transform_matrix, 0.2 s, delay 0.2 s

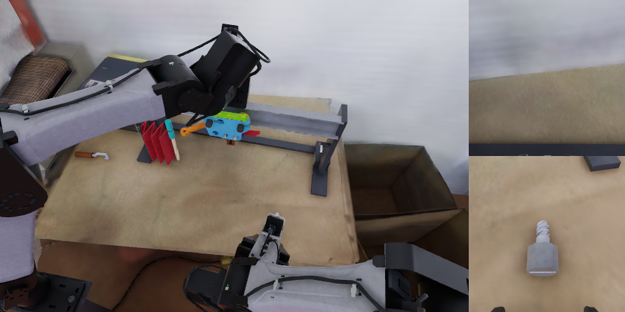R 173 -75 43, 80 -17 -57, -22 -98 -1, 50. L 445 53 249, 85 -3 -53, -5 -100 -1, 24. Camera -49 -39 673, 57 10 -81, 17 -99 0
right matrix: 0.558 -0.218 0.800 0.173 -0.131 -0.976 -0.175 -0.075 0.819 -0.007 -0.573 0.043; gripper: 0.050
left matrix: 0.532 -0.045 0.846 0.445 -0.031 -0.999 -0.034 0.053 0.846 -0.008 -0.533 0.249; gripper: 0.024

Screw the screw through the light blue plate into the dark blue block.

right matrix: 0.486 -0.215 0.847 0.180 -0.102 -0.977 -0.189 -0.077 0.868 0.005 -0.496 0.039
left matrix: 0.539 -0.050 0.841 0.442 -0.041 -0.999 -0.033 0.051 0.841 -0.016 -0.541 0.249; gripper: 0.010
